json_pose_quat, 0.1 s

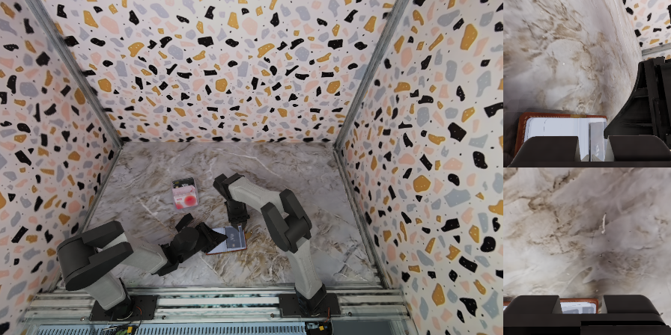R 261 -71 21, 1 -6 -100, 18 -98 6, 11. L 225 -12 21, 67 -59 -45, 9 -54 84, 2. Camera -123 -90 870, 64 -3 -77, -2 -100 2
{"right": {"position": [0.261, -0.071, 0.021], "rotation": [0.031, 0.996, 0.089, 0.003], "gripper": 0.011}, "left": {"position": [0.225, -0.012, 0.021], "rotation": [0.431, 0.826, 0.209, 0.297], "gripper": 0.002}}

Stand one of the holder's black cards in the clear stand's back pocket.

{"right": {"position": [0.260, -0.075, 0.019], "rotation": [0.031, 0.996, 0.088, -0.006]}, "left": {"position": [0.218, 0.016, 0.020], "rotation": [0.435, 0.825, 0.206, 0.296], "gripper": 0.000}}
